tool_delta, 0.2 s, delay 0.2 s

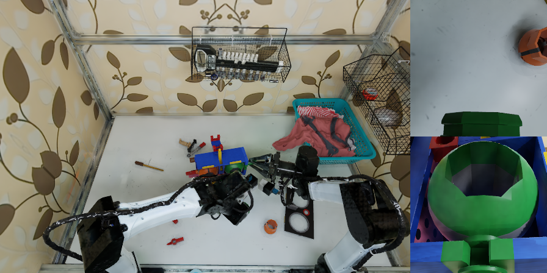R 161 732 472, -94 10 33, -5 -99 16, 16. L 102 758 303, 45 88 18, 64 -17 -75, 44. Camera 893, -1 78 63, 100 2 0

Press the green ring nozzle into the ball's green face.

R500500500500500500497 L549483460515531435456
